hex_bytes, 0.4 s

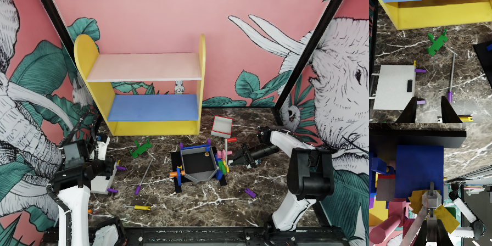R 210 739 388, -85 51 -14, 16 1 -99, 11. L -300 656 349, 7 77 64, 99 -1 -10, 30. Camera 878, 0 77 64, 100 0 0

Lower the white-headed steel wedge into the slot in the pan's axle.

87381D8357DB834815FFF800800800800800800AC5
